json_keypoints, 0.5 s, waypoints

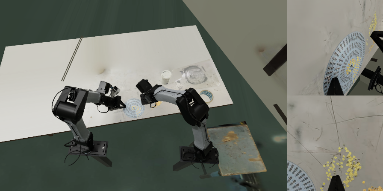R 326 -9 15, 34 8 -93, 26 -96 1, 2. L 269 139 14, 11 -71 -70, 5 -69 72, 0. Camera -182 4 1000, 48 1 -88, 6 -100 2
{"right": {"points": [284.1, -18.8, 127.2, 322.6, 2.0, 14.9, 328.5, -19.4, 15.1]}, "left": {"points": [256.1, 224.2, 97.1, 269.6, 132.1, 20.7, 268.5, 146.0, 6.4]}}

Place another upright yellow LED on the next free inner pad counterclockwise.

{"right": {"points": [269.1, -6.4, 171.7, 318.8, 11.3, 63.4, 320.0, -8.7, 62.6]}, "left": {"points": [255.9, 224.3, 97.1, 269.4, 132.1, 20.8, 268.3, 146.1, 6.3]}}
